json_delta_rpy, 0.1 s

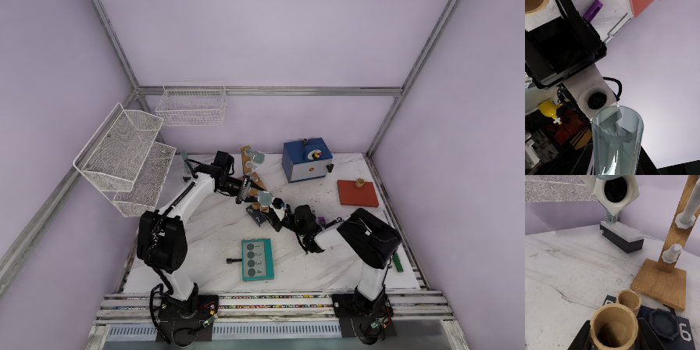R 327 31 104, 57 80 -19, 82 -57 8, 36. L 306 43 239, -16 -94 -31, 72 -32 62, 28. Camera -120 54 882, 63 -1 -78, -1 -100 1

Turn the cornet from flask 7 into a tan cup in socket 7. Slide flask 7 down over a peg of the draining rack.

{"right": {"position": {"x": 0.1, "y": 0.2, "z": -8.3}, "rotation": {"roll": 0.0, "pitch": 0.5, "yaw": -0.2}, "grip": 0.26}, "left": {"position": {"x": 11.5, "y": 0.5, "z": -1.9}, "rotation": {"roll": -0.7, "pitch": -1.2, "yaw": 2.5}, "grip": 0.16}}
